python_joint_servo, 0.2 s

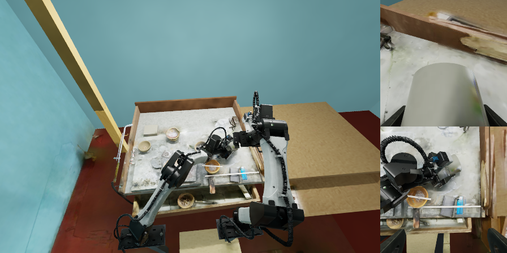R joints -13 78 99 -84 -6 -10, 278 -274 309, 47 0 -88, -2 -100 -1, 94. L joints -46 147 105 15 18 9, 433 -288 43, 37 -83 -42, -91 -41 0, 78. Camera -128 5 878, 68 -5 -73, -8 -100 -1
right.servo_j([-0.223, 1.355, 1.726, -1.465, -0.104, -0.177])
right.gripper.move(0.094)
left.servo_j([-0.796, 2.563, 1.834, 0.267, 0.318, 0.155])
left.gripper.move(0.078)

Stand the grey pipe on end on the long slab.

left.servo_j([-0.793, 2.504, 1.840, 0.242, 0.325, 0.164])
left.gripper.move(0.061)
